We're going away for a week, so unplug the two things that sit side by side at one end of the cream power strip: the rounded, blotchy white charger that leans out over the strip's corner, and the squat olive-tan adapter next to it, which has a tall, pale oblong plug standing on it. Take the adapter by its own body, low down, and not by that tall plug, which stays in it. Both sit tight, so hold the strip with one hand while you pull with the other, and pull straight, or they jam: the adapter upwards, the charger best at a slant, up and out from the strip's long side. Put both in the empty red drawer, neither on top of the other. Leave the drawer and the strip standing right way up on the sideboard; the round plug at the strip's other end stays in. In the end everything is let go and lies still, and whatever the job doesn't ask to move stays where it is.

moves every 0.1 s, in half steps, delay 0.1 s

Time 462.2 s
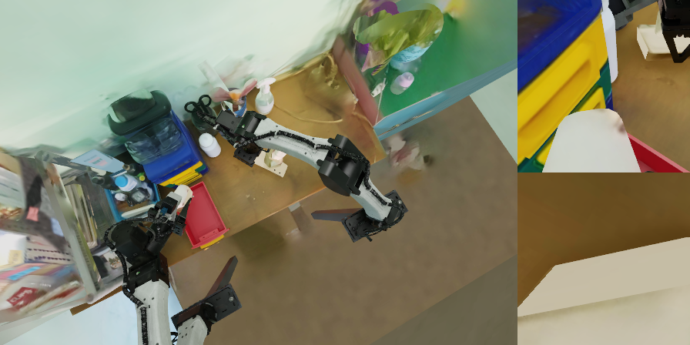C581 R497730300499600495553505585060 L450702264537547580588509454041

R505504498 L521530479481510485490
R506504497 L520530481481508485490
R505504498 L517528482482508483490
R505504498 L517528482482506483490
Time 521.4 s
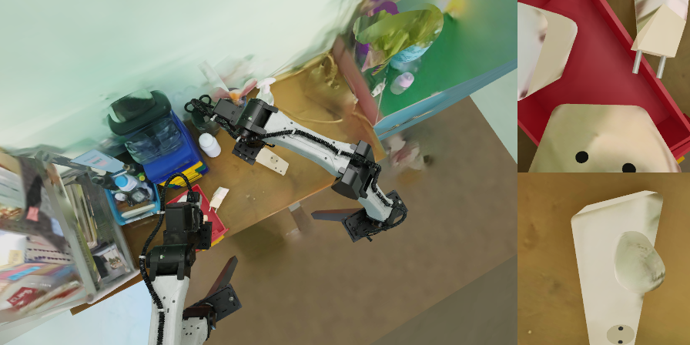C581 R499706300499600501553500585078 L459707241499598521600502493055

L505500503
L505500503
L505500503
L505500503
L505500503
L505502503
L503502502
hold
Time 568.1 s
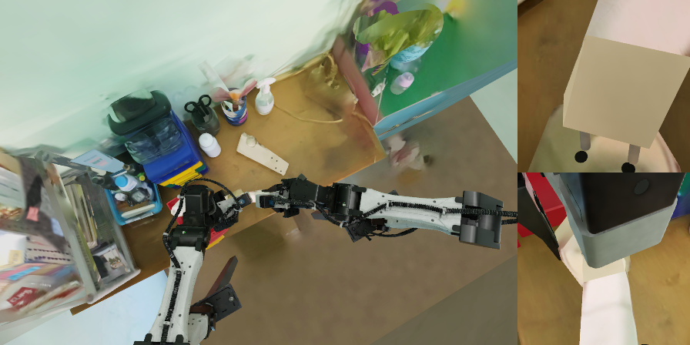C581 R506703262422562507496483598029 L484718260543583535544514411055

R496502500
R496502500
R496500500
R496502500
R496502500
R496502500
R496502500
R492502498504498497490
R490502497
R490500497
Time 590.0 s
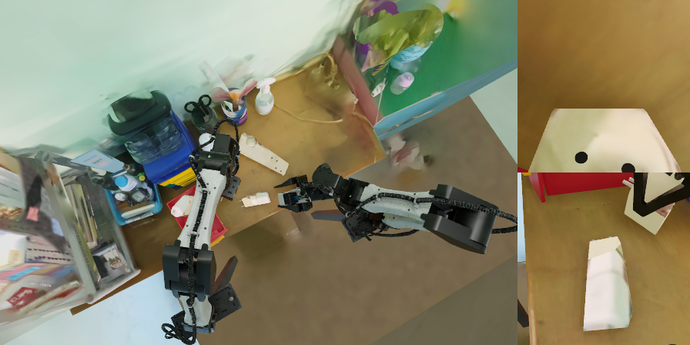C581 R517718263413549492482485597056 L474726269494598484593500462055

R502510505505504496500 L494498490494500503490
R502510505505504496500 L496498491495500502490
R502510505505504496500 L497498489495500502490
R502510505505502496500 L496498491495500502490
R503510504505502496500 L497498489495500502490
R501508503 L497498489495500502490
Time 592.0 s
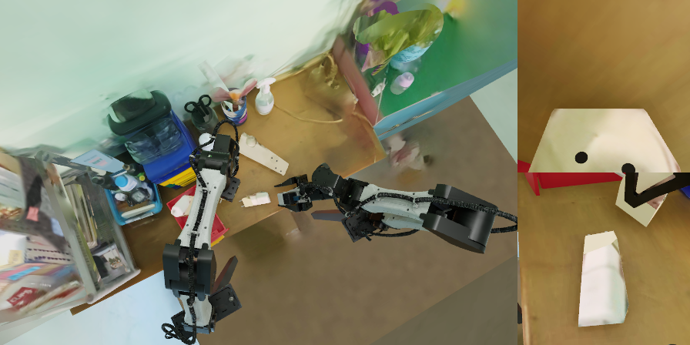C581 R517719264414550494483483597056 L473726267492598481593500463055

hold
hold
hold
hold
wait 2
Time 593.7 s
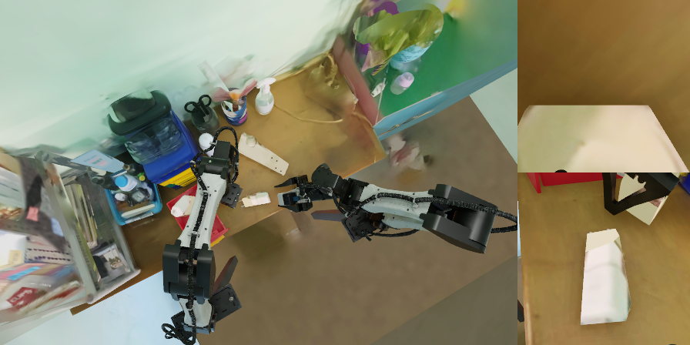C581 R517720264414551493483483597056 L472730263492598481593500463074

L510470544565500474500
L510478547563502473500
L511482545560502474500
L514482544558502475500
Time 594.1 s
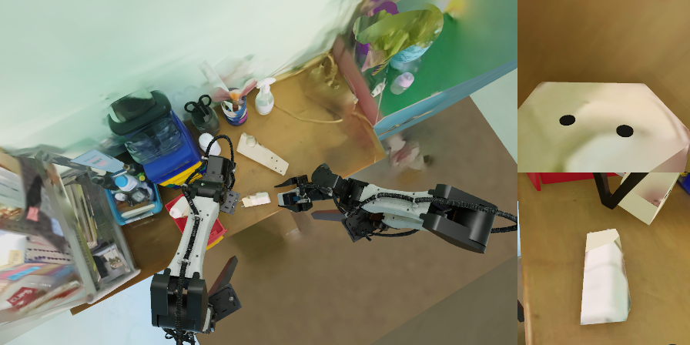C581 R517720264414551493483483597056 L472729262499600502593502464074

L514480544555504476500
L512476544551504478500
L511474543548504479500
L512472541543504480500
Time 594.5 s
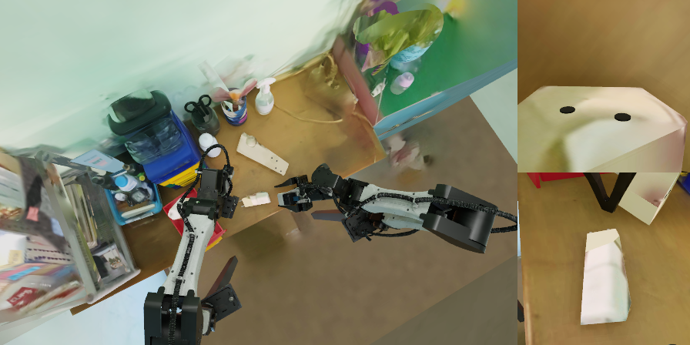C581 R517720264414551493483483597056 L472730263506598517593501464074

L511472538539504483500
L510472535533504486500
L509472533529504489500
L509472530525504489500
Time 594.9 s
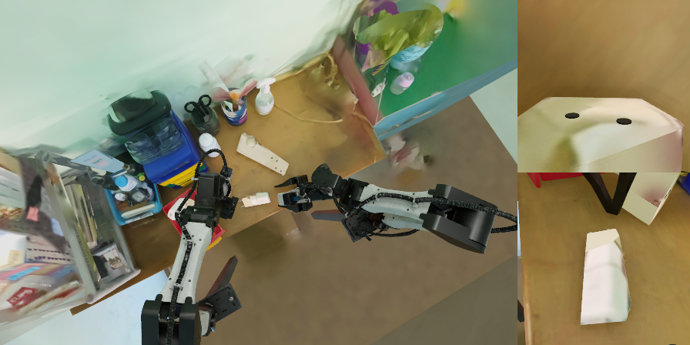C581 R517720264414551493483483597056 L473730264509596526593501464074

L508470527524504490500
L508470527522504489500
L507470524522504489500
L507470524522504489500
L507470524523504492500
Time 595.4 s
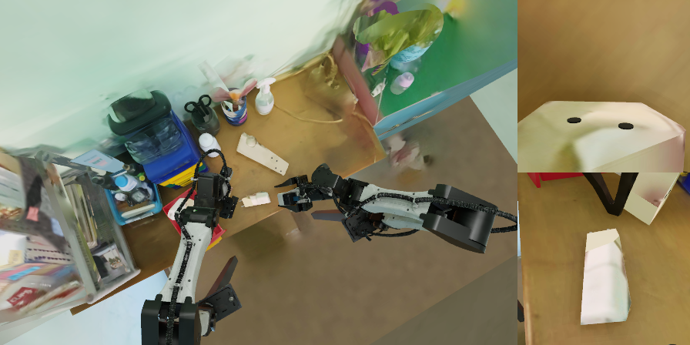C581 R517720264414551493483483597056 L473730264510596527593500464074

L507470524523504492500
L507470524523504492500
L507470524521504491500
L507470524521504491500
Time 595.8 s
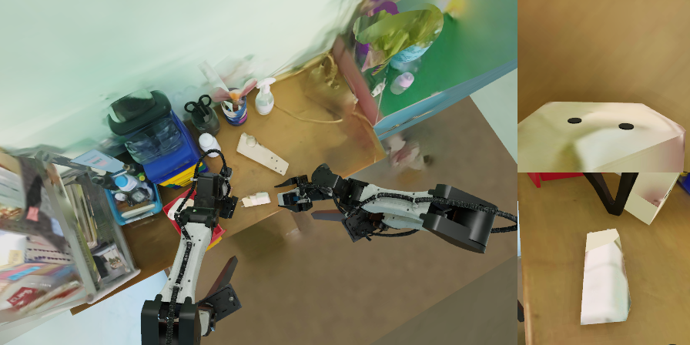C581 R517720264414551493483483597056 L473730265510596527593500464074

L507470524521504491500
L507470524521504491500
L507470524521504491500
L507472524520504493500
L508478523516504495500
L506488517511502497500
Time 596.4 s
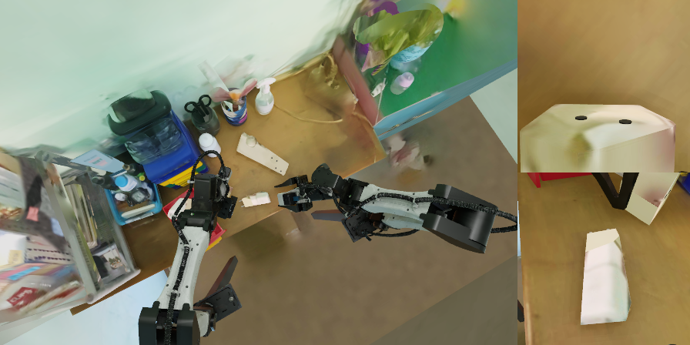C581 R517720264414551493483483597056 L473727266513594532593500464074

L505496512508502498500
L505496512505502498500
L504496509505502498500
L503496511505500498500
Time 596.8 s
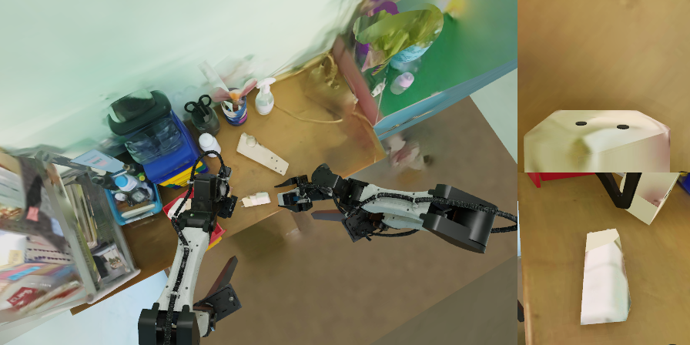C581 R517720264414551493483483597056 L473727266513593533593500463074

L503496511505500498500
L503496511505500498500
L503496511505500498500
L503496511505500498500
L504496509
L503498506
L503498504
hold
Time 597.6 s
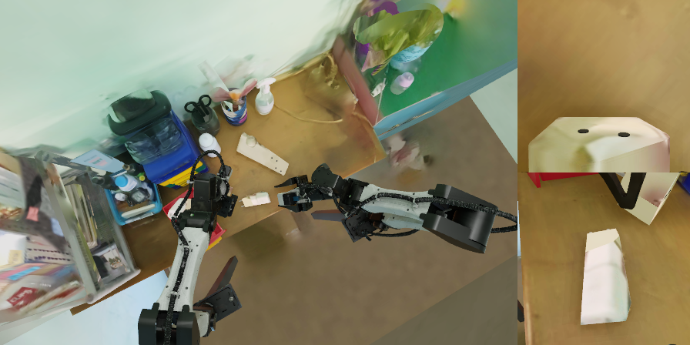C581 R517720264414551493483483597056 L474726267514593535593500463074

hold
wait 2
L502500501502500501460
L502500501500500500460
L502500501500500500460
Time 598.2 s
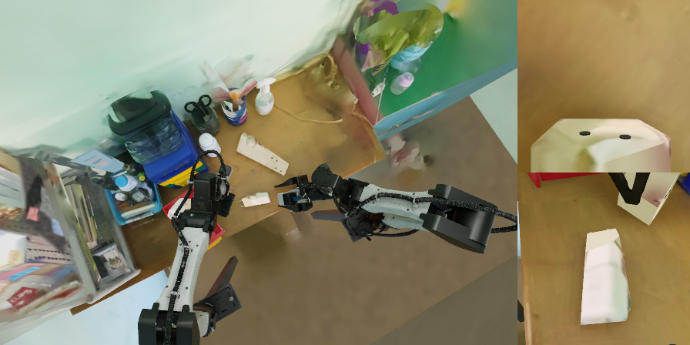C581 R517720264414551493483483597056 L474726268514593535593500463055

L500500500500500500460
L501500498500500500460
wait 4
R485506498505500503492
R469510494512500507492
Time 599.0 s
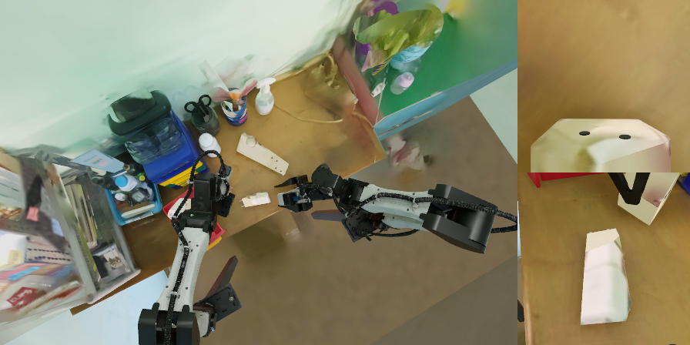C581 R517720263414551493482483597054 L474726268514592535593500463055

R455512495518498512500
R446500502524500518500
R443486512524502523500
R440476513522502526500
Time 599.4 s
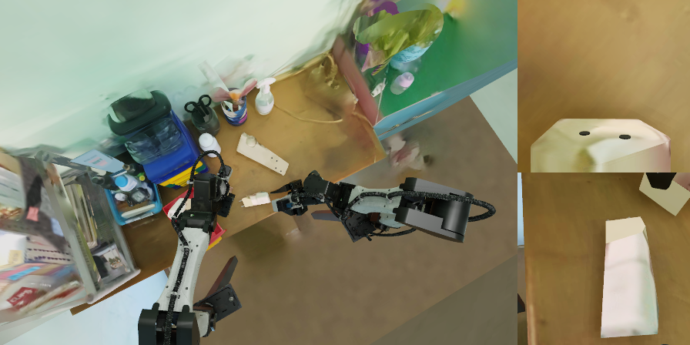C581 R514727260416554493479479596049 L474726268514592536593500463055

R442474514518502526500
R448478512515502522500
R456482510513502518500
R461486508510502515500
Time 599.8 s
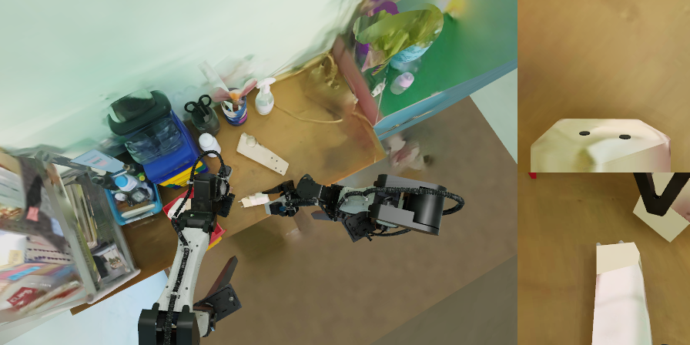C581 R507728261413549496480471594048 L474726268514592536593500463055

R469490506508502511500
R474494506506502510500
R481494505503502506500
R488494505503502506500
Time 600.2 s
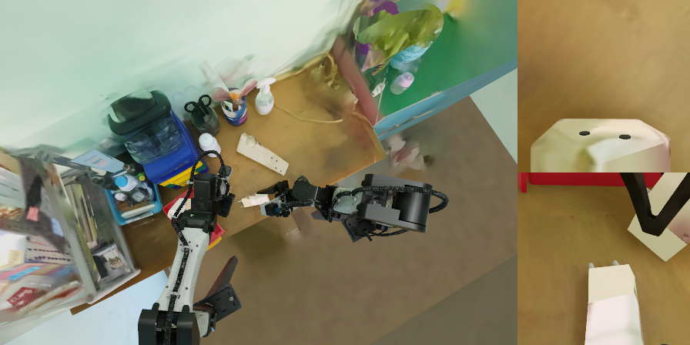C581 R503727261411545498481468593048 L474726268514592536593500463055

R493496505
R495496504
R495496504
R495496504
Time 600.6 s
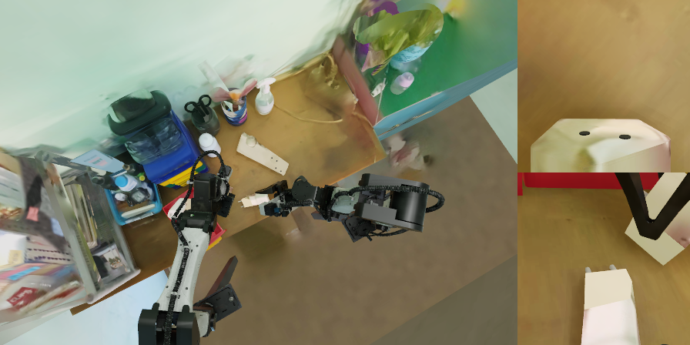C581 R502727261410544498482468593048 L474726268514592536593500463055

R495496504
R496496503
R496496503
R495496504
R495496504
R495496504
R495496504
R496496503501502503460
R496496503501502503460
R496494503501502503472
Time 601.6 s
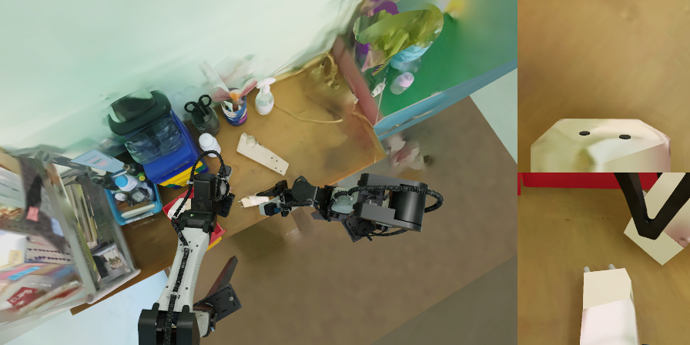C581 R502727261410544499482467593030 L474726268514592536593500463055

R497496501501500503472
R497494501501500503472
R497494501
R497494501
R497494501
R497494501
R497494501
R497494501
R497494501
R497494501
R497494501
R497494501
R497494501
R497496501
R497496501
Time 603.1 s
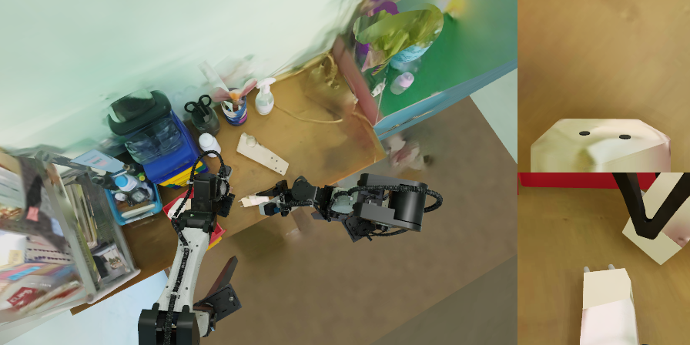C581 R502727261410544499483467593029 L474726268514592536593500463055

hold
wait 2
R501474503501500503490
R503452504499500506490
R508446507487500507490
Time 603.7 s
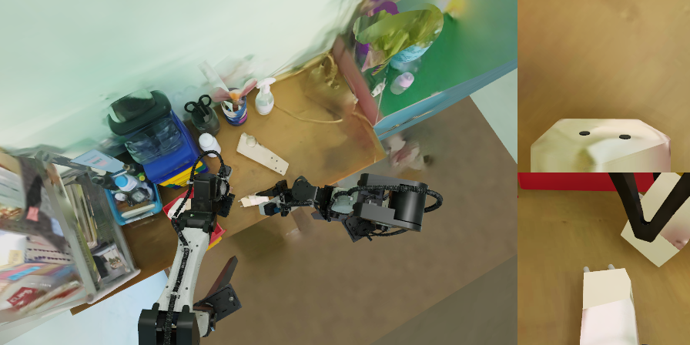C581 R502726262410543499483466593029 L474726268514592536593500463055

R514450508476498505490
R520478504466498499490 L506486497501510498490
R524496497457496495490 L512472491501518498490
R524498490455492495490 L519470483505530496490
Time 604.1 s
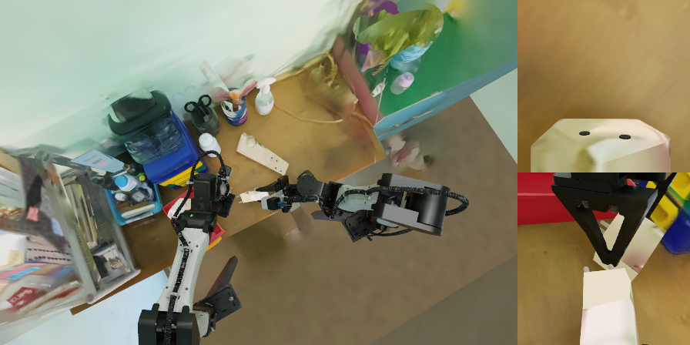C581 R502718264407537499487470595029 L474726267514593535592500462055

R523496488455492498490 L524474481508540493490
R521494487457492499490 L525484480511546492490
R520496484459492500490 L524498472509548491490
R522498485462492499490 L522502473509548491490
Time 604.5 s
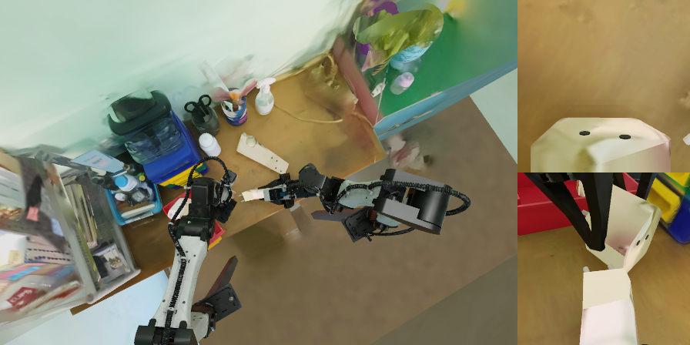C581 R503718265407537492486487598029 L477722264522591535585500447055

R521500487464494498490 L522500478510546490490
R521504487467494498490 L523496483513544489490
R520508484470494497490 L523496483513542489490
R520512484472494496490 L524496486514540487490
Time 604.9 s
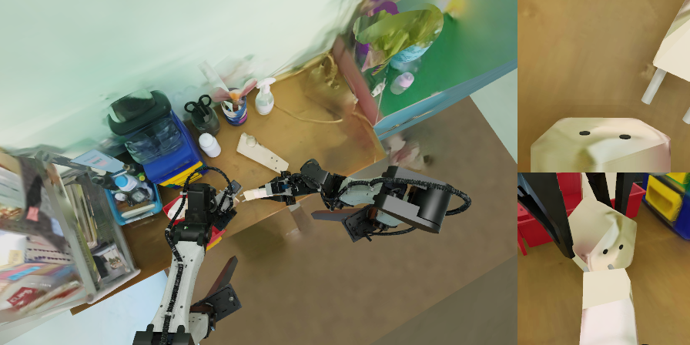C581 R504717266407534487486499599029 L479723259532589532573498432055

R522516485473494494490 L522498489514538487490
R521518487478494495490 L521498491514534487490
R519516486482496495490 L522498494514532487490
R518516485485496494490 L520500497514528487490
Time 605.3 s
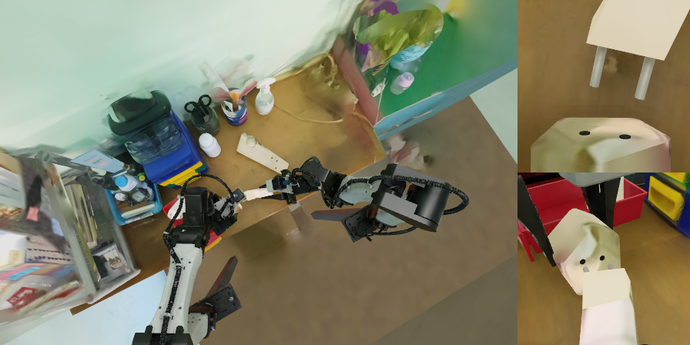C581 R505716266407532484485506599029 L481724255540587529561498421055

R518516485488496493490 L519500504515524485490
R518516485488496493490 L515502506514520487490
R518516485488496493490 L516502509514518487490
R518516485488494493490 L512500511513514489490
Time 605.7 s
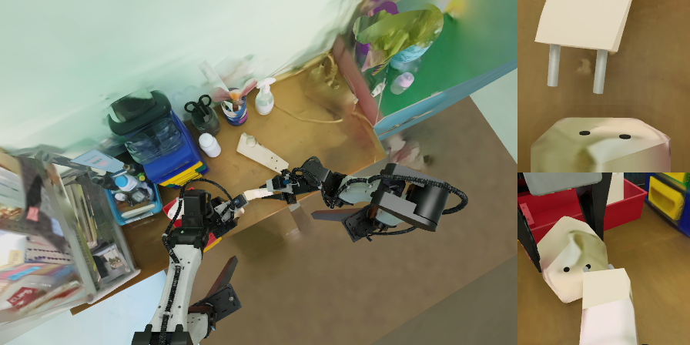C581 R505716266407532484485507599029 L483724253546585527553497415055

R518516485490494494490 L511500513509510491490
R518516485490496494490 L508500514508508493490
R518516487490496492490 L507500513507506492490
R518518487490496492490 L507500513507504492490
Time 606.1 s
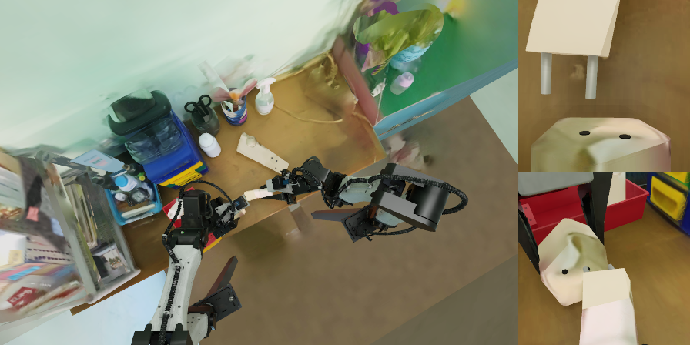C581 R505716266407532483484507599029 L483724253548583527551498414055

R518518487490496492490 L507500513506504494490
R518518487490496492490 L507500513506504494490
R518518487490496492490 L507500513506504494490
R518518487490496492490 L507502513506504494490
